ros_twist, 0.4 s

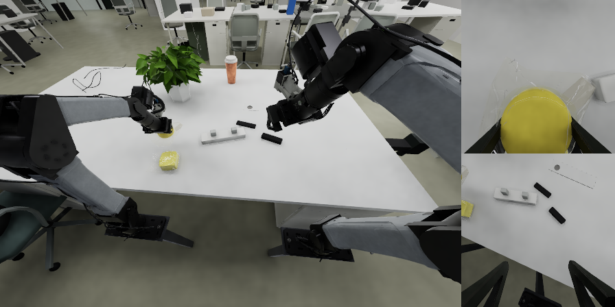R 280 -174 283, 44 19 -88, 41 -91 0, 91. L 407 327 100, 47 4 -88, 5 -100 -1, 71. Camera -69 -55 577, 60 8 -80, 9 -100 -3

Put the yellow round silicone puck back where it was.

right_twist: {linear: {x: 0.000, y: 0.000, z: 0.000}, angular: {x: 0.00, y: 0.00, z: 0.00}}
right_gripper: {position: 0.092}
left_twist: {linear: {x: 0.036, y: 0.062, z: -0.138}, angular: {x: -0.02, y: 0.00, z: 0.10}}
left_gripper: {position: 0.046}
